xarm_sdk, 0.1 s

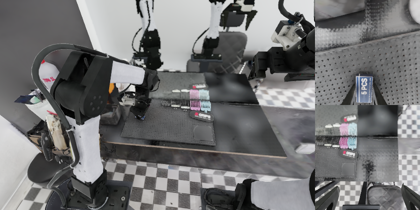R 275 -277 307, 47 -1 -88, -2 -100 0, 92. L 344 147 22, 6 21 -98, 96 -27 0, 23. Camera -79 -4 559, 68 10 -73, 9 -99 -5
right.set_servo_cartesian([275.0, -277.4, 307.0, -179.9, -28.3, -1.4])
right.set_gripper_position(849)
left.set_servo_cartesian([344.1, 146.7, 22.3, -179.7, -12.7, 74.2])
left.set_gripper_position(211)

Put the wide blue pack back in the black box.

right.set_servo_cartesian([275.1, -277.3, 307.1, -179.9, -28.4, -1.4])
right.set_gripper_position(850)
left.set_servo_cartesian([348.8, 147.6, 53.3, -185.0, -12.5, 75.3])
left.set_gripper_position(118)
